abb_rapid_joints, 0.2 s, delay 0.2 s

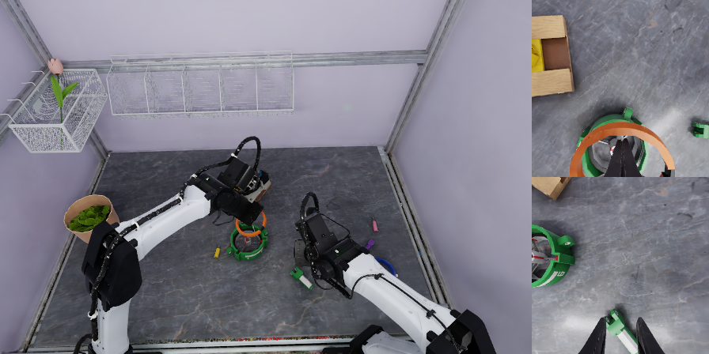R joints 32 67 43 -35 9 28, 262 -176 103, 51 13 -85, 4 -99 -13, 28. L joints -41 115 100 -47 6 -2, 368 -35 130, 27 -39 -88, -66 -74 13, 1. Camera -106 -60 888, 63 -1 -78, -2 -100 -1
T_ROB_R: MoveAbsJ [31.6,67.2,43.4,-35.1,9.1,27.9], vmax, fine, tool0;
T_ROB_R: g_MoveTo 28.4;
T_ROB_L: MoveAbsJ [-40.6,115.5,100.4,-46.8,6.4,-1.8], vmax, fine, tool0;
T_ROB_L: g_MoveTo 1.1;

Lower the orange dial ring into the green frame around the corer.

T_ROB_R: MoveAbsJ [32.6,64.7,44.6,-42.4,13.5,23.3], vmax, fine, tool0;
T_ROB_R: g_MoveTo 29.0;
T_ROB_L: MoveAbsJ [-43.6,122.6,103.5,-54.7,-0.1,2.8], vmax, fine, tool0;
T_ROB_L: g_MoveTo 0.0;
